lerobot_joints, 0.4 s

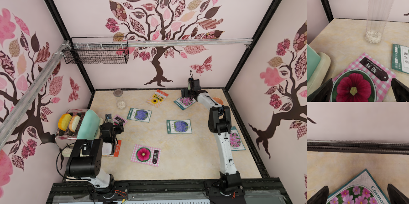R joints 8 148 126 -21 3 3, 665 -222 50, 73 4 -69, 6 -100 0, 92. L joints 1 91 21 46 -7 -4, 381 335 68, 90 16 -42, 17 -99 0, 94. Camera -119 67 888, 64 -1 -77, -2 -100 -1
{"right_j1.pos": 7.9, "right_j2.pos": 148.2, "right_j3.pos": 125.6, "right_j4.pos": -20.6, "right_j5.pos": 3.1, "right_j6.pos": 3.4, "right_grip.pos": 98, "left_j1.pos": 1.1, "left_j2.pos": 91.1, "left_j3.pos": 21.0, "left_j4.pos": 45.7, "left_j5.pos": -7.3, "left_j6.pos": -4.3, "left_grip.pos": 100}

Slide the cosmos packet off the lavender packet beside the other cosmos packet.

{"right_j1.pos": 7.4, "right_j2.pos": 152.7, "right_j3.pos": 131.1, "right_j4.pos": -19.2, "right_j5.pos": 2.8, "right_j6.pos": 2.7, "right_grip.pos": 100, "left_j1.pos": 1.1, "left_j2.pos": 91.1, "left_j3.pos": 21.0, "left_j4.pos": 45.7, "left_j5.pos": -7.3, "left_j6.pos": -4.3, "left_grip.pos": 100}
